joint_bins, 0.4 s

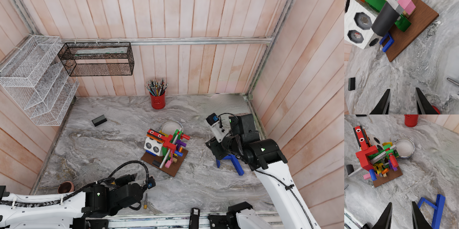R joints 14 53 66 -59 -14 -15, 239 -209 252, 55 40 -73, 56 -82 -2, 26. L joints -77 61 32 -27 -38 9, 162 91 98, 69 -27 -67, -72 -35 -60, 34. Camera -115 -55 858, 63 -1 -77, -3 -100 -1

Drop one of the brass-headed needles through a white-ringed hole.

127 123 125 129 129 129 63 192 151 172 55 187 229 82
